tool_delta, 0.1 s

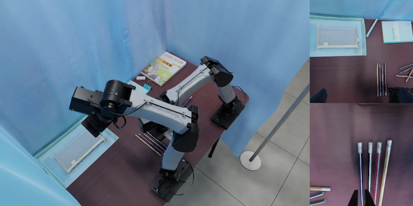R 17 940 509, -3 100 1, -68 -1 -73, 11. L -190 668 443, -30 85 43, 66 -14 74, 94. Camera 1005, -1 80 60, 100 1 0

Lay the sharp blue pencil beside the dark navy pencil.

R485438470503503541511 L500500500500500500501
